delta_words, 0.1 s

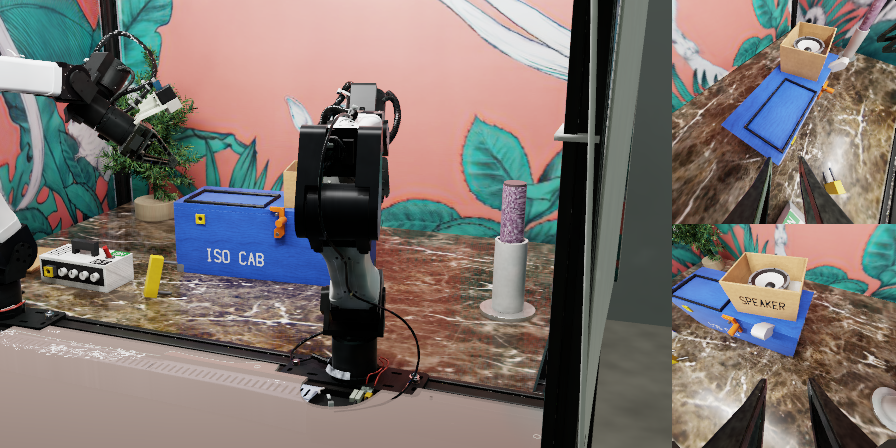R 25 323 1296, -6 58 81, 100 0 8, 41. L -305 298 1469, 77 60 21, 26 0 -97, 29. Camera 518, 0 27 96, 100 0 0

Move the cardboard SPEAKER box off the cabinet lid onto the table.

R right 0 tipaway 0 close 1 L right 71 up 32 near 12 tipnear 1 cw 10 tipleft 3 close 1
